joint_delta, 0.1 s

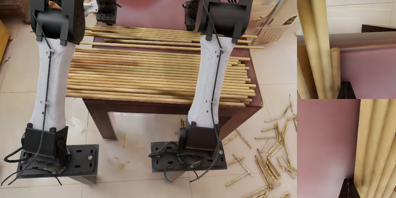R joints -9 135 108 -53 -1 86, 487 -253 14, 16 -1 -99, -98 9 -16, 3. L joints -14 145 126 -60 -2 -100, 520 60 14, 19 0 -98, 98 -8 19, 3. Camera -124 -36 608, 46 -6 -89, -5 -100 4

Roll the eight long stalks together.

R496490489479502493501 L497484481467511500501
